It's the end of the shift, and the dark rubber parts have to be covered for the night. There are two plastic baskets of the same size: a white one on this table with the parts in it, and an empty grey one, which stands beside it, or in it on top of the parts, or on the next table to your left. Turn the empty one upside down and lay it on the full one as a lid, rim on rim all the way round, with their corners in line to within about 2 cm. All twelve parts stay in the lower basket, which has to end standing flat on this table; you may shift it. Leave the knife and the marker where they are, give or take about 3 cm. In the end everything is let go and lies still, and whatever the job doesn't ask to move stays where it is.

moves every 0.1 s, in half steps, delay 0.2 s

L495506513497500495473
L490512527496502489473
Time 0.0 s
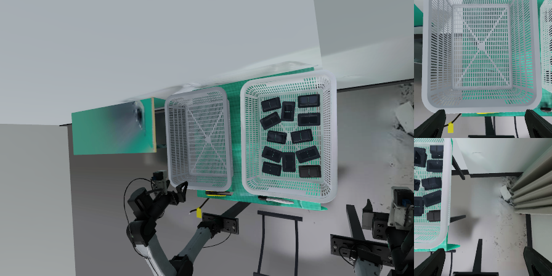C619 R536683204496589545600502505092 L365686197496587548600503503092

L474526556493504474488
L460528579496506462500
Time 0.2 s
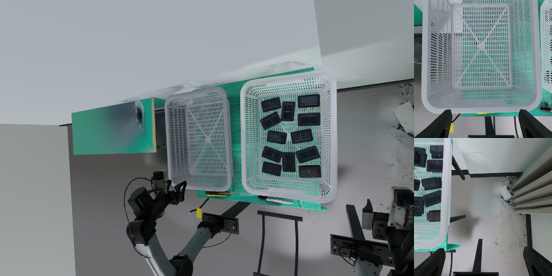C619 R536683204496589544600502505092 L364688198497589546600501503065

L440536598503508449500
L429544601511508441500
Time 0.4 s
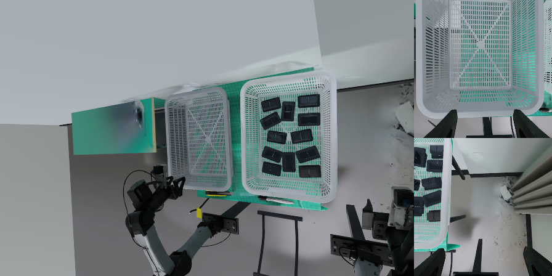C619 R536683204496589544600502505092 L359692204504591542600494506065

L415544592520506437500
L408538587530504437500
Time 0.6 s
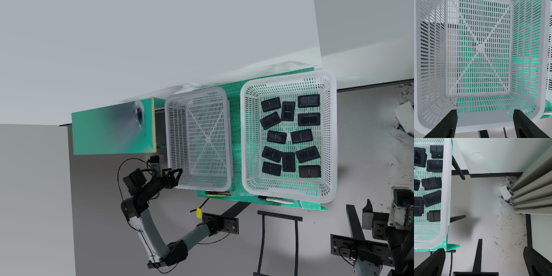C619 R536683204496589544600502505092 L352698211516590539597479508065

L398534574537500440500
L392532563543496444500
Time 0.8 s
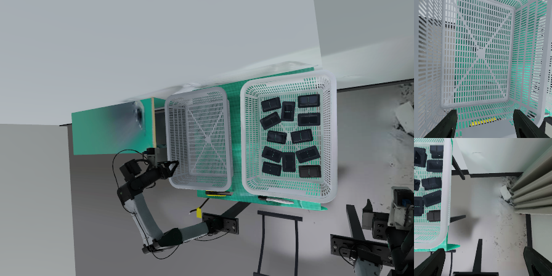C619 R536683204496589544600502505092 L342705218530586542592463510065

L396526545545494450500
L403520534546492457500
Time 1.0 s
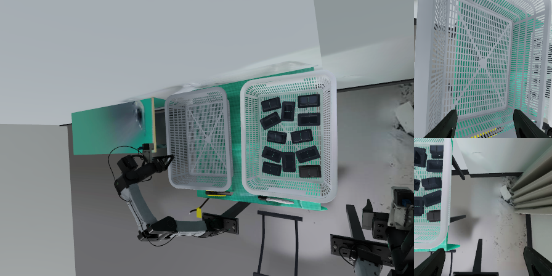C619 R536683204496589544600502505092 L332710222541578548585449511065

L419508524544492468500
L433502518538492473500
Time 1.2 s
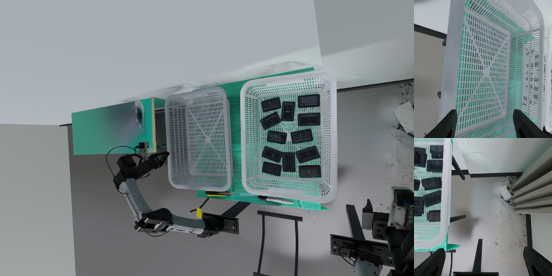C619 R536683204496589544600502505092 L322715224547568556578438510065

L454492515532494482500
L465488513527496487500
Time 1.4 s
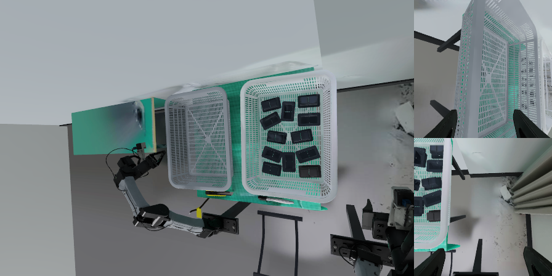C619 R536683204496589544600502505092 L316718225550560562573432508065

L481482510522498492500
L488480510517498497500
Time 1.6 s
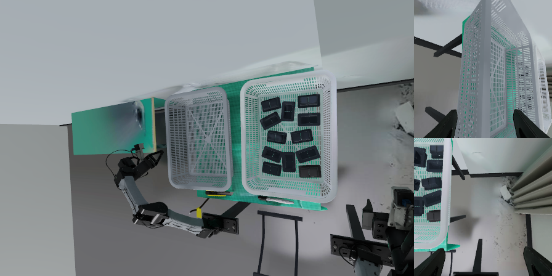C619 R536683204496589544600502505092 L313719225551555565570428506065

L492482509513500499500
L494484507511500498500
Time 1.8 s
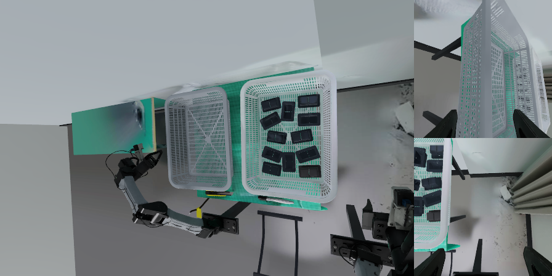C619 R536683204496589544600502505092 L313719226552553567569428504065

L492484507511500498500
L492486507510500500500
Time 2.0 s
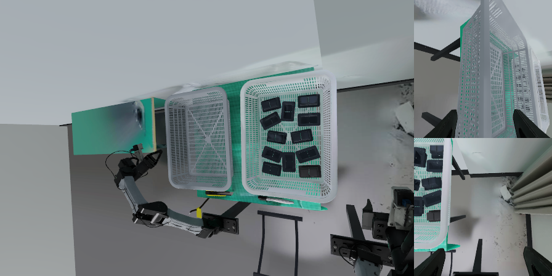C619 R536683204496589544600502505092 L313719226552553567569427504065

L493488505508500500500
L496494501
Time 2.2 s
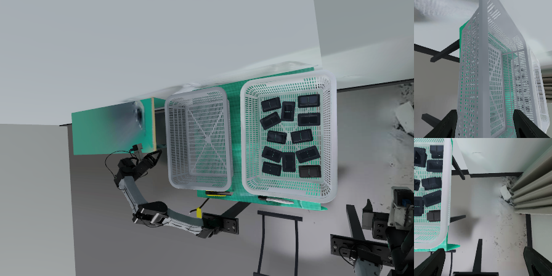C619 R536683204496589544600502505092 L312717226552551568569428502065

hold
hold
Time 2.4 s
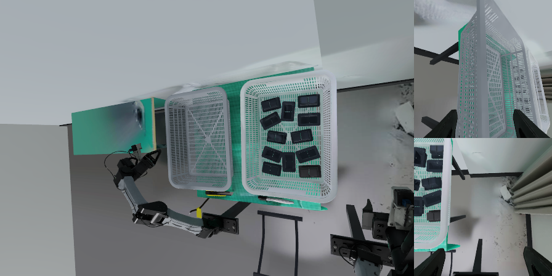C619 R536683204496589544600502505092 L312717227552550570569428501065

hold
hold
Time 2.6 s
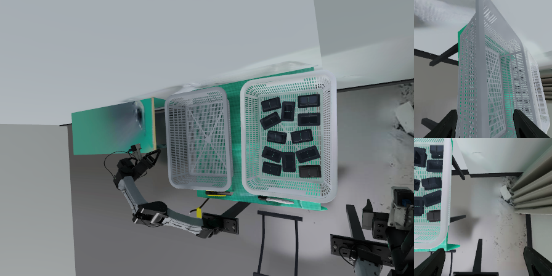C619 R536683204496589544600502505092 L312717227552549570569427500065

hold
L506510509498500498484
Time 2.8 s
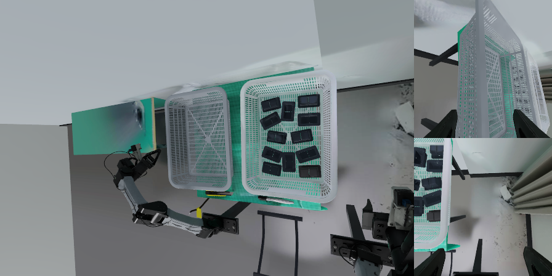C619 R536683204496589544600502505092 L312717227552549570569427500065

L515518517497498497484
L533536538493498492492
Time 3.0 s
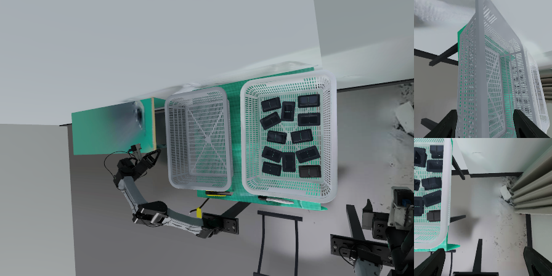C619 R536683204496589544600502505092 L312717227552549570569427500057

L557552551487498485500
L574542557487500485500
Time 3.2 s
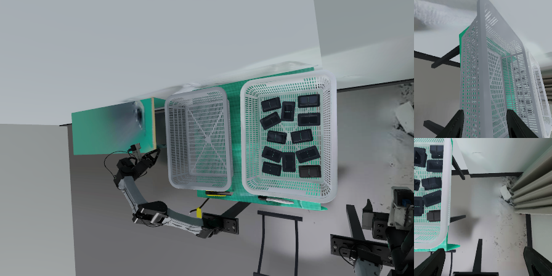C619 R536683204496589544600502505092 L310720228550549571570429500050

L577528553486498487500
L558510535488496489482
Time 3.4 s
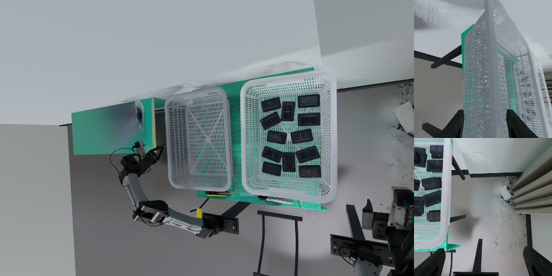C619 R536683204496589544600502505092 L315726234552549570568427501050

L542496521491496494482
L527492508492496498491
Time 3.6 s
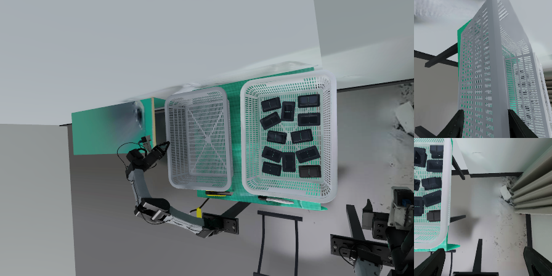C619 R536683204496589544600502505092 L319729238554548569565424502041

L520498500492498500500
L517496497491498502500
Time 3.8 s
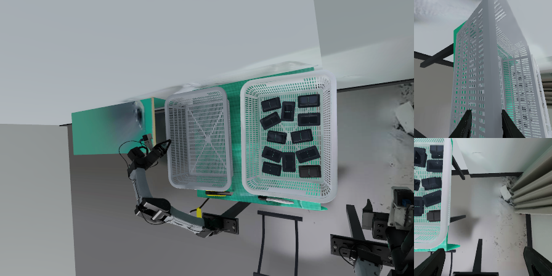C619 R536683204496589544600502505092 L320728240554547569564423502032

L517496497493500505500
L517496497493500505500
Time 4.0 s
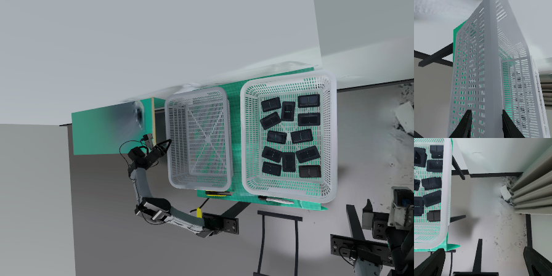C619 R536683204496589544600502505092 L321728240554547569563423503032

L517496497495500505500
L515494499495500505500
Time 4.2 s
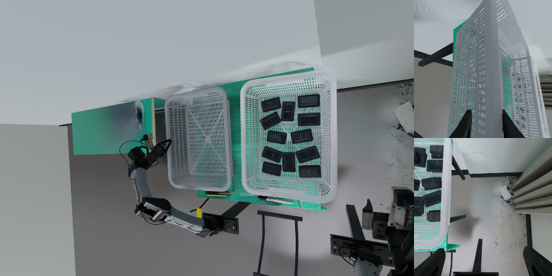C619 R536683204496589544600502505092 L321728239554548569563423504032

L508490500
L502488500
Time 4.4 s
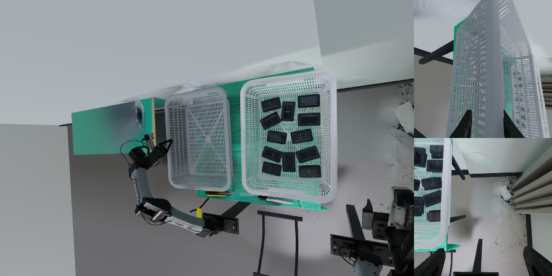C619 R536683204496589544600502505092 L322729239554550568564423506032

L500488500
L502492500
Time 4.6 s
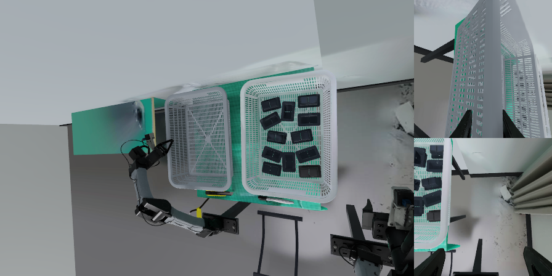C619 R536683204496589544600502505092 L323729239553551567565424506032

L500496500
hold
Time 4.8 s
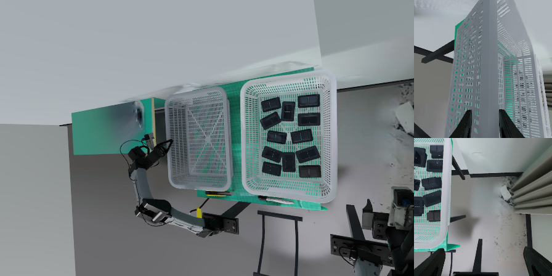C619 R536683204496589544600502505092 L323728239553551568565425506032

hold
L502498500502500498485
L500498500502500498485
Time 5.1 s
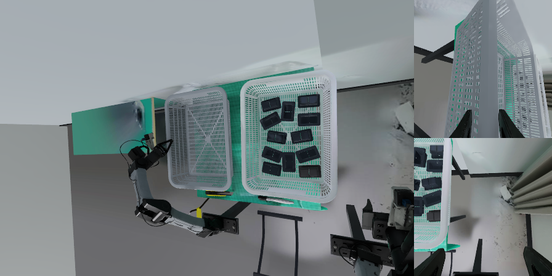C619 R536683204496589544600502505092 L323728239553551568565425506032

L500496500502500498492
L502496500502500498495
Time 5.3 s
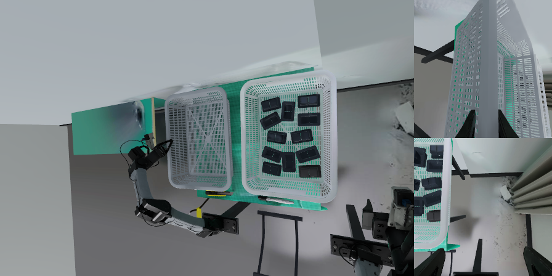C619 R536683204496589544600502505092 L323728239553552568566425506021

L502496500502500498495
L502496500503500497495
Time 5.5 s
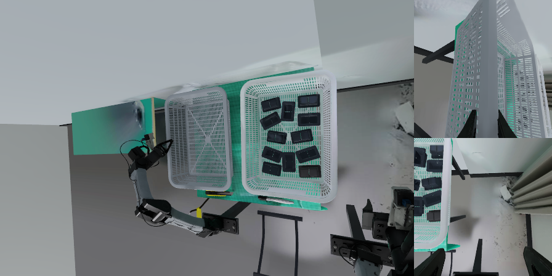C619 R536683204496589544600502505092 L323728239553552568566425506021

L502494500501500496479
L502494500
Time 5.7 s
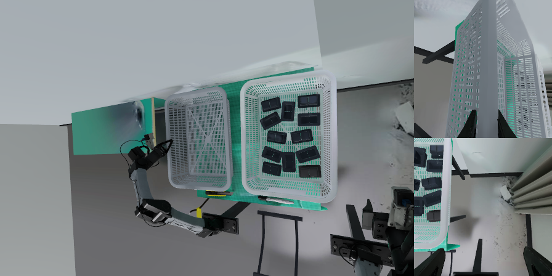C619 R536683204496589544600502505092 L322728239552552568566425506021

L502478500501500494481
L502464500503500495483
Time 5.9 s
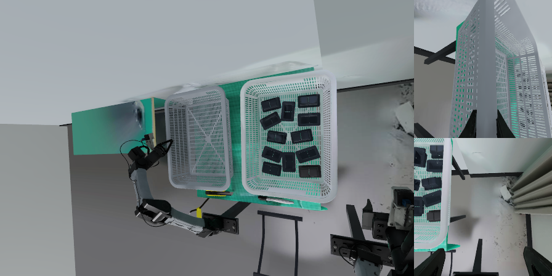C619 R536683204496589544600502505092 L322729239551553567568427506017

L502448502503500495483
L497434503505498495483
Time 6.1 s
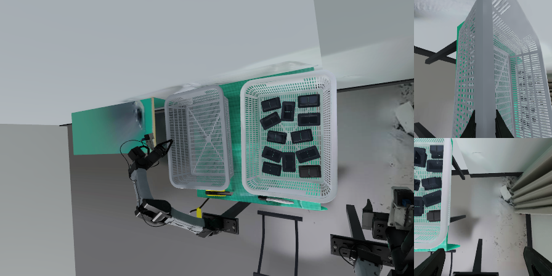C619 R536683204496589544600502505092 L323729239552553567567426506017

L494438507507498497490
L494446509509498498490
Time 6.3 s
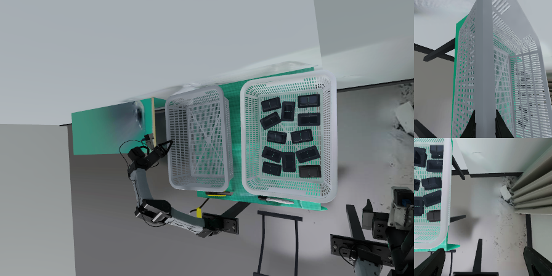C619 R536683204496589544600502505092 L323727238553554566566426508017

L496454507509500496490
L496458507509500496490
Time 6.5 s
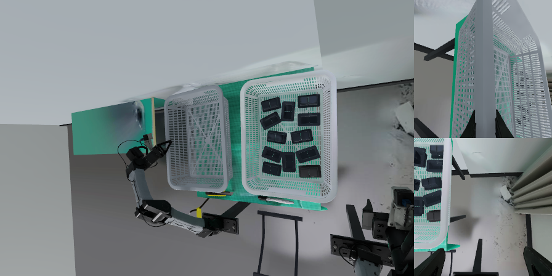C619 R536683204496589544600502505092 L323725238552554566567426508017

L496460509511500496490
L498464510511500496490
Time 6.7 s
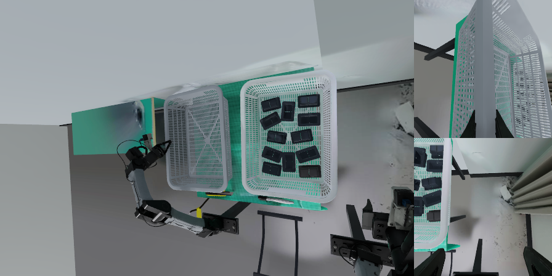C619 R536683204496589544600502505092 L323725238552555565567426509017

L500470508509500494490
L503478505508500493490
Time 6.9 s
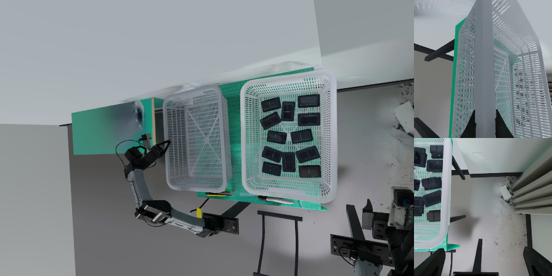C619 R536683204496589544600502505092 L322723239552554566568427507017

L503486503505500495490
L502494500
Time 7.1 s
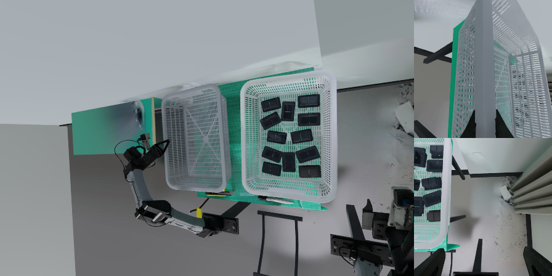C619 R536683204496589544600502505092 L322721239553552567567426505017

hold
hold
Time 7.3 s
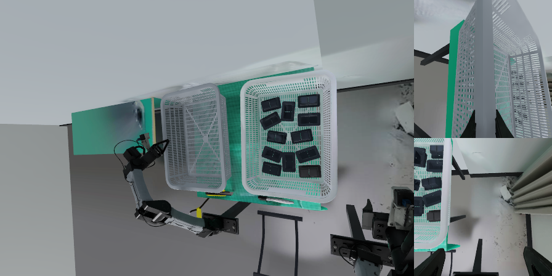C619 R536683204496589544600502505092 L323720239553550568566425504017

hold
hold
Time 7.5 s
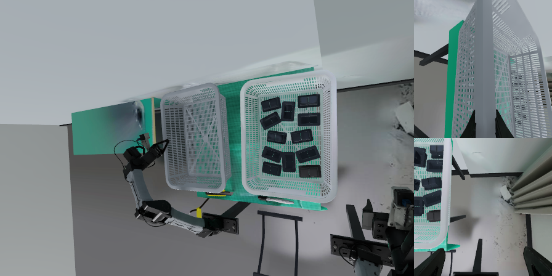C619 R536683204496589544600502505092 L323720240554550568566425504017

L500484498498498502490
L499466496497496503490
